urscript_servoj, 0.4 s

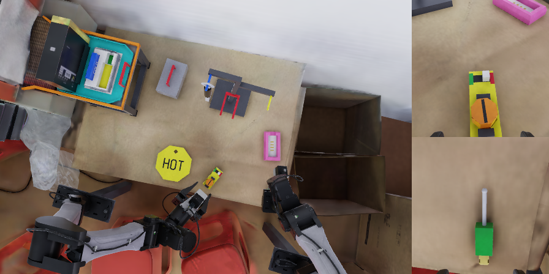R joints 38 89 55 -49 0 27, 212 -225 57, 7 7 -100, 20 -98 -6, 46. L joints -84 104 49 9 -47 -39, 167 9 77, 78 -40 -49, -45 -89 2, 55. Camera 290 26 1010, 6 2 -100, 28 -96 0
servoj([0.6666, 1.5514, 0.9516, -0.8628, -0.0004, 0.4655]) # right
rq_move(128) # right
servoj([-1.4692, 1.8227, 0.8593, 0.1614, -0.8163, -0.6875]) # left
rq_move(102) # left

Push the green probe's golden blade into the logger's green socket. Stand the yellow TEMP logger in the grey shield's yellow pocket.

servoj([0.6624, 1.5322, 0.9210, -0.8003, 0.0123, 0.4576]) # right
servoj([-1.4734, 1.8633, 0.8267, 0.2500, -0.7915, -0.6706]) # left
rq_move(100) # left
